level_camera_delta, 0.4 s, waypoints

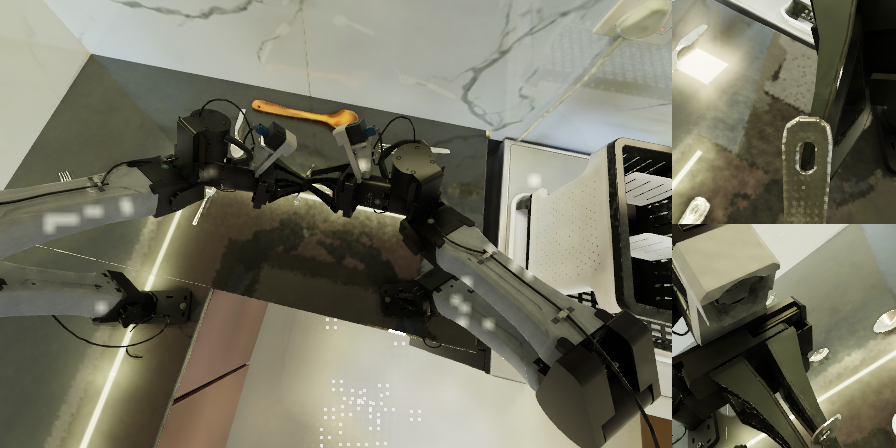R -34 481 243, -94 18 30, 35 56 75, 33. L -58 518 250, 92 38 2, 15 -31 -94, 11. Camera 676, 1 95 31, 100 -1 0

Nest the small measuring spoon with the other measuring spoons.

R554504542486538478499 L515534525516516542496
